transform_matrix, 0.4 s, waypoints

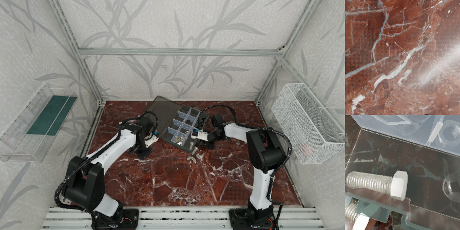R 372 -107 16, 8 55 -83, 99 -17 -1, 12. L 267 205 108, 12 1 -99, -68 -73 -9, 37. Camera -117 51 886, 63 0 -77, 0 -100 0
right matrix: 0.147 0.986 0.083 0.372 0.819 -0.168 0.548 -0.107 0.554 -0.012 -0.832 0.016; gripper: 0.012
left matrix: 0.725 -0.679 0.119 0.267 -0.685 -0.729 0.011 0.205 0.080 -0.089 -0.993 0.108; gripper: 0.037

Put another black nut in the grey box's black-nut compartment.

right matrix: 0.155 0.983 0.100 0.368 0.824 -0.184 0.536 -0.113 0.545 -0.001 -0.839 0.088; gripper: 0.000
left matrix: 0.723 -0.680 0.126 0.267 -0.685 -0.728 0.003 0.205 0.090 -0.088 -0.992 0.108
